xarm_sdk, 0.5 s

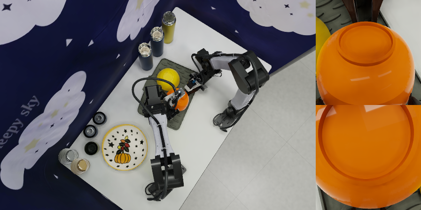R 229 -139 18, 6 84 -54, 100 -9 -3, 20. L 242 -36 79, -9 -52 -85, -99 14 2, 81. Camera 148 144 1180, 12 -11 -99, -70 -71 0
right.set_servo_cartesian([228.9, -139.3, 18.2, -176.8, -57.5, 82.3])
right.set_gripper_position(184)
left.set_servo_cartesian([242.2, -35.5, 78.9, 178.4, -32.2, -97.2])
left.set_gripper_position(746)

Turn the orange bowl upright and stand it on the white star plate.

right.set_servo_cartesian([232.0, -142.0, 22.9, -178.5, -62.9, 84.4])
right.set_gripper_position(470)
left.set_servo_cartesian([233.0, -81.4, 96.6, 178.7, -20.4, -99.6])
left.set_gripper_position(688)
